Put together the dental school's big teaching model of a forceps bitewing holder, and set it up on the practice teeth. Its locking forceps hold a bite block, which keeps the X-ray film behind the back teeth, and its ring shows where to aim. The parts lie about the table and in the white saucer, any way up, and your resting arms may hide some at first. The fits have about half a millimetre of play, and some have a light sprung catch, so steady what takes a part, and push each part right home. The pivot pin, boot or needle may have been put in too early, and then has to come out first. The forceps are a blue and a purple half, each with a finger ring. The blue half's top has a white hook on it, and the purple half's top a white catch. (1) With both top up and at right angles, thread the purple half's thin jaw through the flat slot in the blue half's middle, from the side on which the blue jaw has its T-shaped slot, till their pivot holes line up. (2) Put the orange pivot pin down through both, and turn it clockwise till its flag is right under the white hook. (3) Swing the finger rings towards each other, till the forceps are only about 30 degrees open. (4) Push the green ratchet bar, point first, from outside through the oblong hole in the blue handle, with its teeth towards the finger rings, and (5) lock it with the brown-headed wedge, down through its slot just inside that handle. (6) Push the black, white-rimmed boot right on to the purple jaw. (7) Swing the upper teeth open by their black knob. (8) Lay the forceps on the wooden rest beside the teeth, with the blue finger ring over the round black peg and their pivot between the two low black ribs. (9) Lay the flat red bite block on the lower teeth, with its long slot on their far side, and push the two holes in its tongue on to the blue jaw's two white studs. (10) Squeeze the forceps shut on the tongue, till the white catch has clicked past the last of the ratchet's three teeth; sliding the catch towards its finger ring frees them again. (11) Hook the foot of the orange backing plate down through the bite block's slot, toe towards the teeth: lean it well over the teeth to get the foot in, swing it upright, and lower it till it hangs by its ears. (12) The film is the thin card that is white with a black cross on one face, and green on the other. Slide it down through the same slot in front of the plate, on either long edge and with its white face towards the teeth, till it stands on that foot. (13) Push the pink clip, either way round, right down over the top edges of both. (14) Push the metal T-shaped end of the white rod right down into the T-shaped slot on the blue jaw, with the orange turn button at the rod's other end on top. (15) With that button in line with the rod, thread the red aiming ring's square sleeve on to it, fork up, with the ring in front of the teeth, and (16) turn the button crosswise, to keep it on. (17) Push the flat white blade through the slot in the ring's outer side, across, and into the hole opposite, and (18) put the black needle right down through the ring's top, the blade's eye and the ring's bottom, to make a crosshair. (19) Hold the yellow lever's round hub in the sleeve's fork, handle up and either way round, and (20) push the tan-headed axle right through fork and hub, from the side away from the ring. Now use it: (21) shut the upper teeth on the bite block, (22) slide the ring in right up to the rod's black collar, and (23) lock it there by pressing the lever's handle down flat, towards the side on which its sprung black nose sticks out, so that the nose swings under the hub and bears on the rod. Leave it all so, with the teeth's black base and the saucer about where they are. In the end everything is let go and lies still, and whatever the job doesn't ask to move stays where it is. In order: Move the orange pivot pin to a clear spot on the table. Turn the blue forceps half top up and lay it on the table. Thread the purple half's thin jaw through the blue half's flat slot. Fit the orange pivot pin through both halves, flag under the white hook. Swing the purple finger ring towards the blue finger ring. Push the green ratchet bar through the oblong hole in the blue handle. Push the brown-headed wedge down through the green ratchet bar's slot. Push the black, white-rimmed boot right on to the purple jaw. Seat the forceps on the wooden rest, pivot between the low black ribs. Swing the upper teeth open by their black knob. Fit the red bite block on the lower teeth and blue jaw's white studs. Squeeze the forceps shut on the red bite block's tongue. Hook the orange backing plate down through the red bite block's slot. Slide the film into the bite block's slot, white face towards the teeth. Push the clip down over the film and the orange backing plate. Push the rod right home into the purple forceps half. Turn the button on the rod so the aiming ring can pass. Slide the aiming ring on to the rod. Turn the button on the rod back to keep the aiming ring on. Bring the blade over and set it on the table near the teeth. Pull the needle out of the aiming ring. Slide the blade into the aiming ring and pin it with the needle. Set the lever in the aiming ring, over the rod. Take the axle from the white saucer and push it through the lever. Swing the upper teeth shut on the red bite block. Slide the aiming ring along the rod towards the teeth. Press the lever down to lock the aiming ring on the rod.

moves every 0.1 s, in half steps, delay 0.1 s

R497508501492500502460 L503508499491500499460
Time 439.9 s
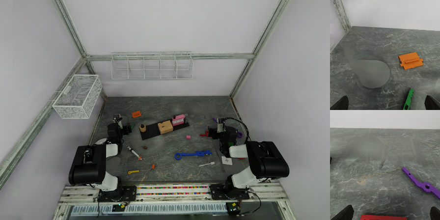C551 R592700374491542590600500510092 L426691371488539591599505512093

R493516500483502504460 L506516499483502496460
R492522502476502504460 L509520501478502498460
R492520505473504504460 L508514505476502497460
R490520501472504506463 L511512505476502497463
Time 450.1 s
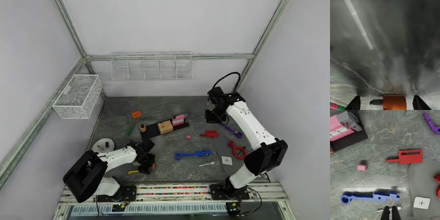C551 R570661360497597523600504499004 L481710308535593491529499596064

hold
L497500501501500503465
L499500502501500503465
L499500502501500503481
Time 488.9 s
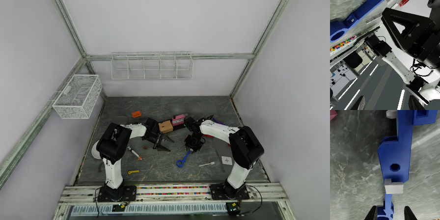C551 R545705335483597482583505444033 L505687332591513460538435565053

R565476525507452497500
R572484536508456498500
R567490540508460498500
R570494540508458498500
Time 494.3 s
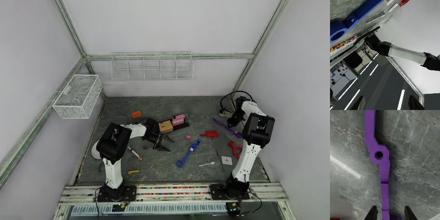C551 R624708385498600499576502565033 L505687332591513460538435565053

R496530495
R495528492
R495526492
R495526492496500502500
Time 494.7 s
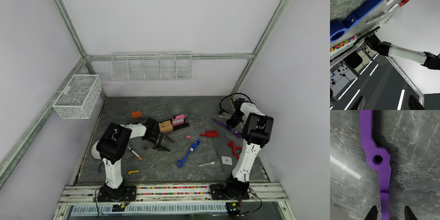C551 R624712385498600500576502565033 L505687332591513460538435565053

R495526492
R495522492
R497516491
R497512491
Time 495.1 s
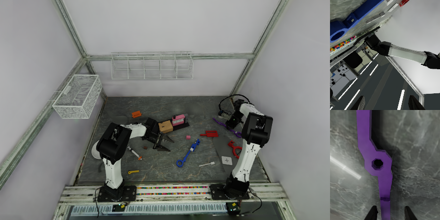C551 R624714385498600499576502565033 L505687332591513460538435565053

R497510491
R497510491
R497510491
R497508491
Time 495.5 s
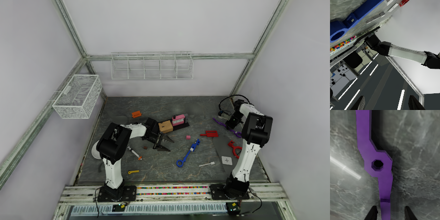C551 R624714385498600499576502565033 L505687332591513460538435565053

R497506493
R498502496
hold
hold
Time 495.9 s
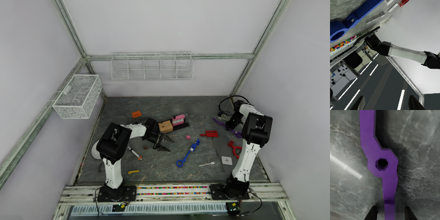C551 R624715384497600498576503565033 L505687332591513460538435565053

R500500500500500500467
R500500500500500500467
R500500500500500500487
R500500500500500500491
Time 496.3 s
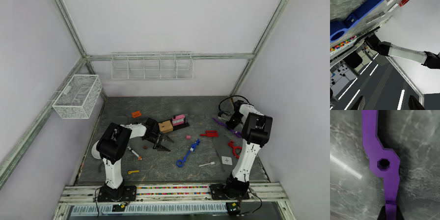C551 R624715384497600498576503565010 L505687332591513460538435565053

R500500500498500499491
R500500500498500499491
R495486492494504501491 L504494505506492506486
R489472484492510502491 L507490512512486510486
R484456478489514502491 L509484515521480516492
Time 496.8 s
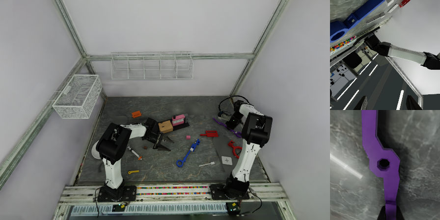C551 R623715383497600496576505565010 L504687331591515462538436567041

R483444475489516502491 L514480523527476517500
R464434475491524503491 L510484511528476520500
R445426474492532505491 L505492492525480521500
R432418476494536506491 L500494481523482520500
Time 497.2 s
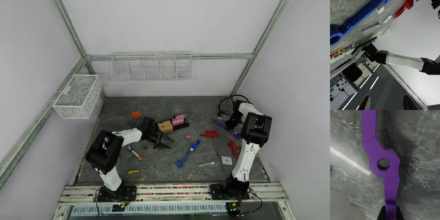C551 R619712379494599488582512557010 L505682331593526473537431562040

R426412474494538506491 L501490487525480521500
R424414470494540506491 L503488492528478520500
R429420466492540505491 L503486499528476520500
R426426464491540506491 L502488501530476519500
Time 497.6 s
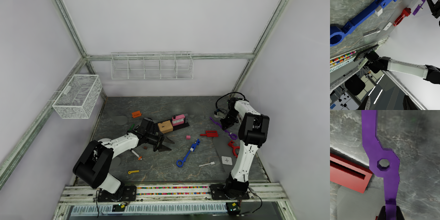C551 R607704375489598485589516543010 L506678327592536484539427556040

R423430460490542508491 L499490502529474521500
R428434461490540508491 L498492499529476521500
R424436459488540507491 L496490500529474521500
R422438455486542507491 L494492501528474523500
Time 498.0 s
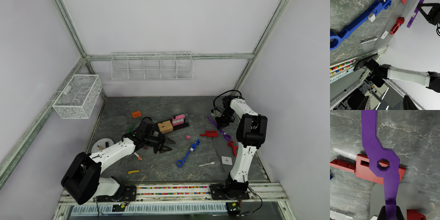C551 R595698371483597482594521527010 L507673324590544498540422548040

R425442454486540507491 L492494502526474522500
R423442453486540507491 L491492503526472522500
R423440453487542509491 L490490505528470523500
R427442455487540509491 L491488506529472521500
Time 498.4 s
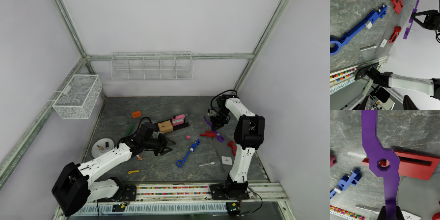C551 R583694366477595478596525509010 L507670321585552512543420542040

R424442456487540509491 L490482508532472521500
R423442458487542509491 L490476512532470521500
R425446457486540507491 L491468513533470519500
R424444456485540509491 L492458516535470515500
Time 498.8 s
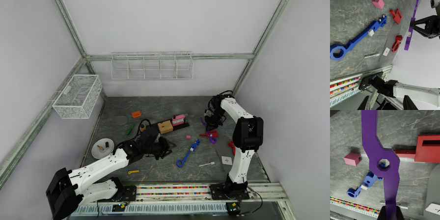C551 R570689361470592476595529491010 L508668317578558525548420535040

R424444456486540510491 L492454516538468515500
R430448457487538509491 L489458517536470514500
R427446458487538509491 L498452506533476512500
R423446460489538510491 L506448499531482508500
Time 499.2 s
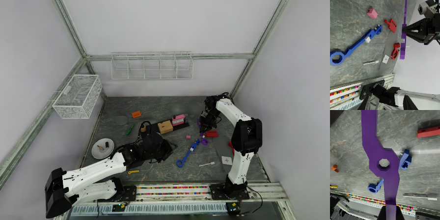C551 R558685355463589475592530474010 L509664315571559539552419527040

R430450465490534508491 L510448492528486504500
R428450464492536509491 L503462502521486501500
R431452467492536509491 L496476514514486500500
R434454470494534510491 L493482519510488499500
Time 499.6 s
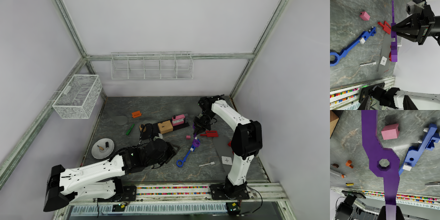C551 R547681349458587474586530459010 L511660312569557545554418521040

R453460481496526509491 L496482517508490498500
R461464487497524508491 L497480515508492498500
R465466487500522507491 L499480513509492497500
R466466486500520507491 L500482512507494497500
